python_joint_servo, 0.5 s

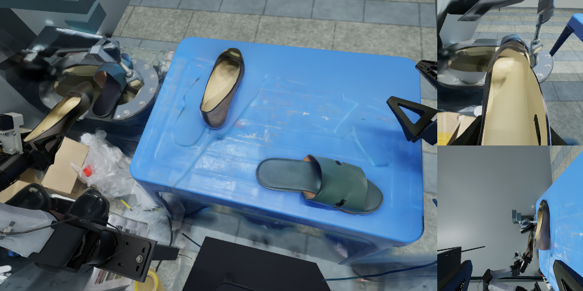R joints -4 100 31 68 -61 90, 374 -188 317, 54 84 -1, -2 0 -100, 91. L joints 77 113 40 5 63 64, 213 579 154, 90 -3 -43, -2 -100 2, 57. Camera 59 -2 708, 35 22 -91, 25 -96 -13
right.servo_j([-0.068, 1.742, 0.540, 1.181, -1.067, 1.568])
right.gripper.move(0.091)
left.servo_j([1.348, 1.968, 0.698, 0.082, 1.095, 1.119])
left.gripper.move(0.057)

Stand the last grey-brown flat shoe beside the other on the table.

right.gripper.move(0.092)
left.servo_j([1.129, 1.243, 0.296, -0.109, 0.907, 0.931])
left.gripper.move(0.017)
